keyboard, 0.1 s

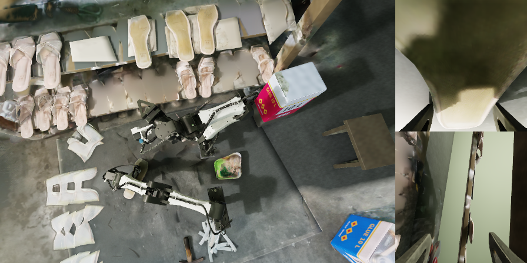R -210 726 282, -71 9 70, -14 -99 -2, 70. L -409 1279 -36, -6 97 -22, 93 -2 -36, 73. Camera 1294, 0 97 24, 100 0 0

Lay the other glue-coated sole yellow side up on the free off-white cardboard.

R> a1 f10 s15 i1 q4 l2 L> d2 r12 x41
